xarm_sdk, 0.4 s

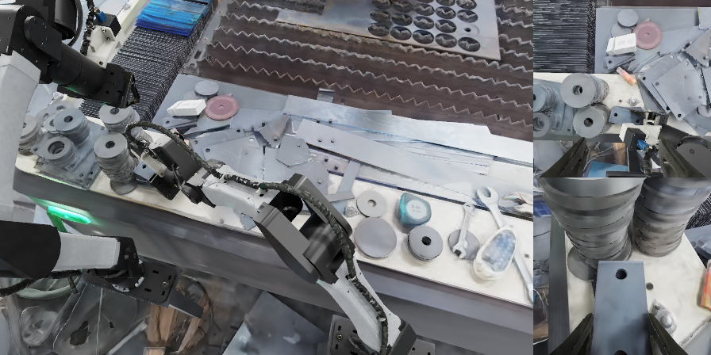R 237 304 54, 19 75 -64, 97 -25 0, 49. L 276 331 287, 45 2 -90, 2 -100 -1, 66. Camera -60 -54 753, 45 13 -88, 27 -96 0
right.set_servo_cartesian([237.3, 304.3, 53.7, -179.8, -50.3, 75.5])
right.set_gripper_position(447)
left.set_servo_cartesian([275.5, 330.7, 287.2, -179.4, -26.5, 1.0])
left.set_gripper_position(601)

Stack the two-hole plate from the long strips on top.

right.set_servo_cartesian([237.2, 304.0, 52.8, -179.6, -50.4, 75.2])
right.set_gripper_position(599)
left.set_servo_cartesian([275.5, 330.8, 287.0, -179.4, -26.5, 1.0])
left.set_gripper_position(603)
